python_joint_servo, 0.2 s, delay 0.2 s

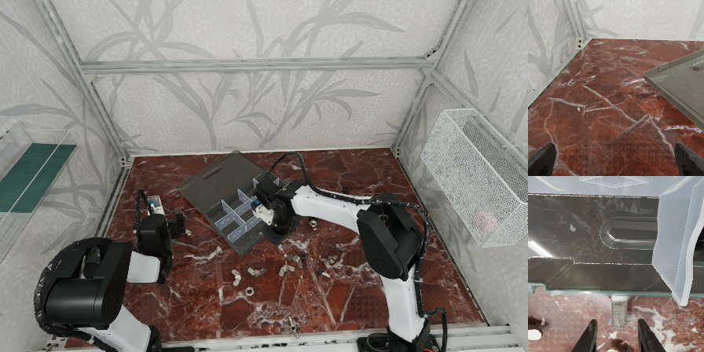R joints 43 118 89 -53 0 1, 310 -21 44, 10 10 -99, 67 -74 -1, 31. L joints -3 92 21 50 -18 -2, 384 342 81, 90 27 -35, 27 -96 -7, 93. Camera -120 36 816, 67 -3 -74, -5 -100 0
right.servo_j([0.744, 2.055, 1.553, -0.924, 0.004, 0.015])
right.gripper.move(0.031)
left.servo_j([-0.049, 1.603, 0.363, 0.870, -0.319, -0.038])
left.gripper.move(0.093)

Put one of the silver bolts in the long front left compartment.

right.servo_j([0.739, 2.105, 1.532, -0.863, 0.003, 0.013])
